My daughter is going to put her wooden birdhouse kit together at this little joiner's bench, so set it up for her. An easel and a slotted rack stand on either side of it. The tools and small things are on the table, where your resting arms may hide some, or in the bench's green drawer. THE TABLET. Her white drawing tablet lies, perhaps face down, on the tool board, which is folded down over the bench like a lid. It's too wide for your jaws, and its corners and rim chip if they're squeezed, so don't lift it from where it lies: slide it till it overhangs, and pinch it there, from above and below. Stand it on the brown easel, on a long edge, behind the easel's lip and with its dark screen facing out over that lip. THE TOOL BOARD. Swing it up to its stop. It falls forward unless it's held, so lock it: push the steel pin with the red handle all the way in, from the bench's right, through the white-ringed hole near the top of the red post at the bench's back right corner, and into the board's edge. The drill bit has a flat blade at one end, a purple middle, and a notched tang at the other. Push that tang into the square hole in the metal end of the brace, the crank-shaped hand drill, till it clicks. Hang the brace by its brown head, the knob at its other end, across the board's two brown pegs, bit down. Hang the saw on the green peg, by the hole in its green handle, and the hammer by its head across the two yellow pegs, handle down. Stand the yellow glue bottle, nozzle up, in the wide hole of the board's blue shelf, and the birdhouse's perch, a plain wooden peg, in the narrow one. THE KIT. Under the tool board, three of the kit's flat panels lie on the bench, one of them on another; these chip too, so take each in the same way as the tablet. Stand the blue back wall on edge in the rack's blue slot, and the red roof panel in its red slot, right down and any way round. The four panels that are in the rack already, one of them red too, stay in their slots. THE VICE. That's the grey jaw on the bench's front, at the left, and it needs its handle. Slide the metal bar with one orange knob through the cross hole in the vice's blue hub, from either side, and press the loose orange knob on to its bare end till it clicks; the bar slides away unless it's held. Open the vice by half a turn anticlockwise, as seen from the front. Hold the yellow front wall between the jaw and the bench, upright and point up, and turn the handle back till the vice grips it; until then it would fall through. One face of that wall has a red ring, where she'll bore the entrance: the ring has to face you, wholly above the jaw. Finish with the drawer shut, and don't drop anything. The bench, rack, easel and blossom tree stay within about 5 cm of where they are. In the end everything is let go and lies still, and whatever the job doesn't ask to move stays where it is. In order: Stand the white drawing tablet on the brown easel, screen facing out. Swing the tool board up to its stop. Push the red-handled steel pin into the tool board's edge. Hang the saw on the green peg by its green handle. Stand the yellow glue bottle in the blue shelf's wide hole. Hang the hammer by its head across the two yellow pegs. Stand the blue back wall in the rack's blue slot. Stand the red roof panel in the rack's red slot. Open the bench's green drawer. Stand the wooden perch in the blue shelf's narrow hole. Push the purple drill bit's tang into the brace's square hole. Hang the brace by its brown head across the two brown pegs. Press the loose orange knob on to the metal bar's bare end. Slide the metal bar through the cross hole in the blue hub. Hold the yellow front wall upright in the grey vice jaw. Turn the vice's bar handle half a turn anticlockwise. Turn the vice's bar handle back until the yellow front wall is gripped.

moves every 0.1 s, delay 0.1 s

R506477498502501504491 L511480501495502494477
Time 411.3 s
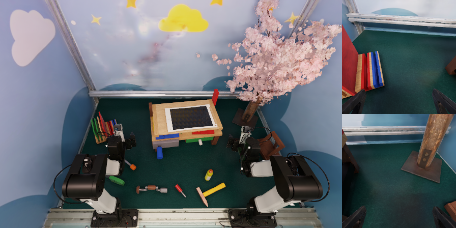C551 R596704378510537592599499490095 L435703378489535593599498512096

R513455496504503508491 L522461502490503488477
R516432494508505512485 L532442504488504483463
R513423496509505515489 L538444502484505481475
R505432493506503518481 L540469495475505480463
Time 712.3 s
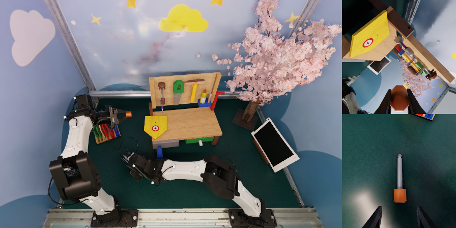C551 R455713335446573541561501579051 L452657376581535547490429570022

R504510499499500496500
R504508499499500497500
R504505499
R503502499
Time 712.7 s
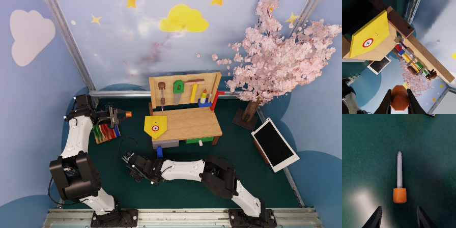C551 R455715335447575540561501579051 L452657376581535547490429570022

R503502499
R502501499
hold
hold
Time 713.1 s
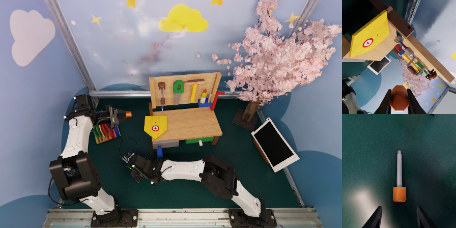C551 R456715335448575540561500579051 L452657376581535547490429570022

R495510504500499500494
R490519507500498500494
R486523510
R484521510
R485510508501499503500
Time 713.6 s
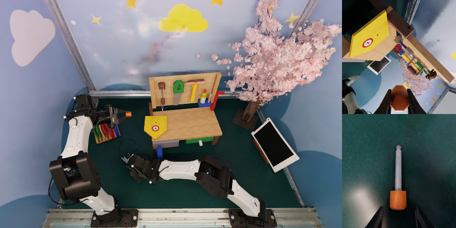C551 R454724337450578539560499580046 L452657376581535547490429570022

R485500506502499504500
R500500500500500500500
R500500500
R503501499
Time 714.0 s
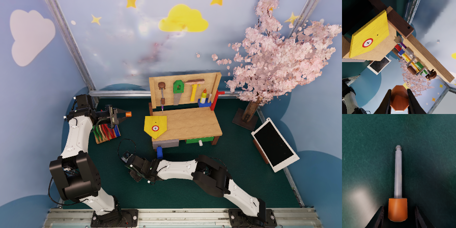C551 R453724338449577539560499580046 L452657376581535547490429570022

R503501499
R500499500500500501500
R497497501500500502500
R495497502
R493497503
R493497503
R493498503
R496500502
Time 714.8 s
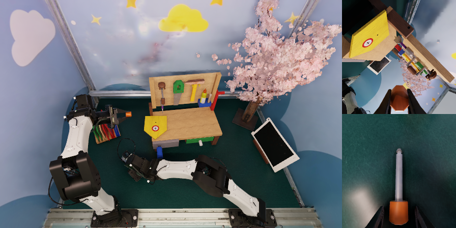C551 R452723338448576539560500580046 L452657376581535547490429570022

R497501501
R498501501
R498501501
R498500501501500501460
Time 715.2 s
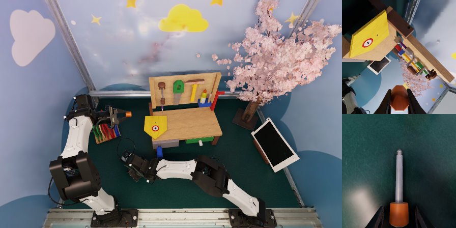C551 R451723338448576539560500580046 L452657376581535547490429570022

R499500501501500501460
R499499500501500501477
R499499500501500501479
R499499500501500501479
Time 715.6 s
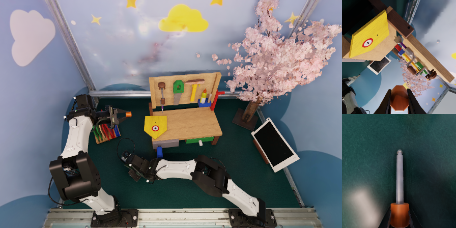C551 R451723338448576539560500580023 L452657376581535547490429570022

R499500500501500501479
hold
hold
R501502500
R502503499
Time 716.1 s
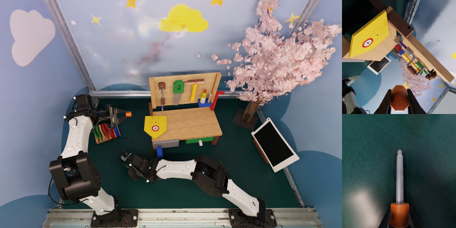C551 R450723338447575539560501580023 L452657376581535547490429570022

R502501499
R502498499
R503487499
R504477499
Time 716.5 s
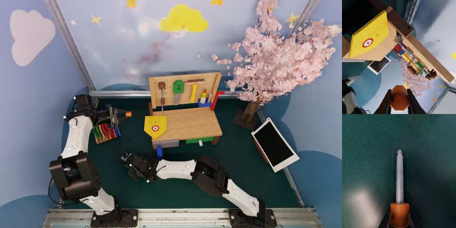C551 R451723338447576539560501580023 L452657376581535547490429570022

R512466495501497499490
R518453492502496500490
R518451492502496501490
R519446491502494503490
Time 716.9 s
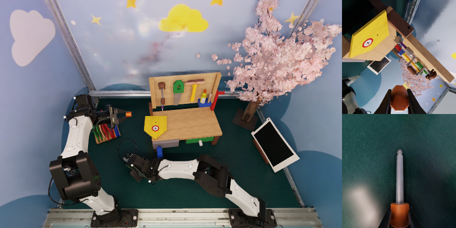C551 R456720337450577538558498581023 L452657376581535547490429570022

R523448489503492504490
R529453487503491503490
R530452489504489504490
R529450491505488506490
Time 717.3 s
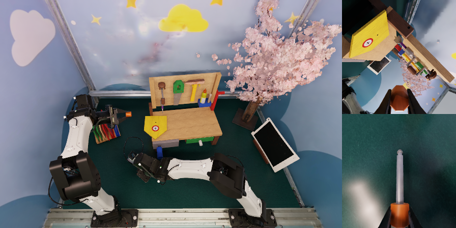C551 R466711333448578536552495585023 L452657376581535547490429570022

R530451492505487506490
R531454492505486506490
R531457493505485506490
R533461492505485505490
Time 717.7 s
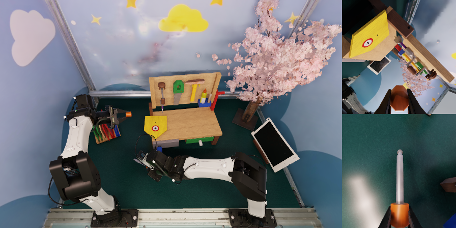C551 R478703331444576533542492590023 L452657376581535547490429570022

R535466494506484505490
R536469494506483505490
R536472495506483505490
R535474497506483505490 L503511490495500499490
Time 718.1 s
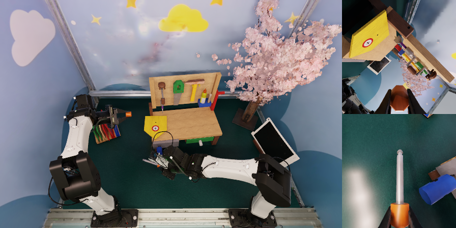C551 R492698331440575529531487594023 L452657376581535547490429570022

R535476499506482505490 L506522480490500499490
R535478500506481505490 L509533470485500498490
R523481497504485504490 L507531476486500498490
R522484497504484504490 L508533475485500498490
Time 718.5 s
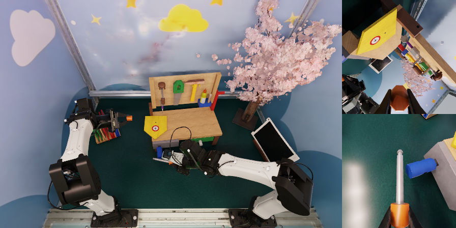C551 R505695335436572527520482596023 L454662370581538544489435576022

R525488499503483503490 L508535473484500498490
R534492501503482502490 L511540466481500497490
R526490499502486502490 L509531474485501498490
R520491498502484503490 L509531474485501498490
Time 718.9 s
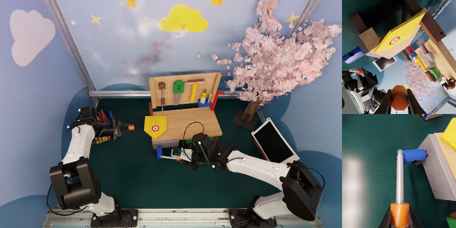C551 R515694340434571523511479597023 L456670363582542539488447584022

R519493500502483503490 L510533472484501498490
R524496506502483503490 L512540464481501497490
R518496502501486502490 L510531472485501498490
R510500503501486502490 L511532473485501498490
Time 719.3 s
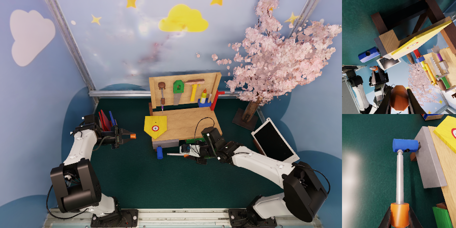C551 R523694345432570520502475597023 L458679356582545534487458590022

R506502507500485502490 L513534473485501498490
R505501512500487503490 L513536471484501497490
R499499518501490504490 L515539477487501498490
R491497515501490505490 L514538485490501498490
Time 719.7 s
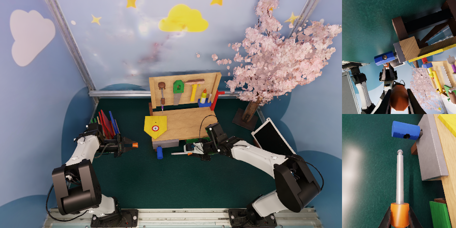C551 R526700350432572514493474596023 L460687349583547529486467594022

R488495509500492505490 L512532489493501499490
R483494507500494505490 L511528494495500499490
R481492504501495505490 L511527497495500499490
R478491504501496506490 L512527496494500499490
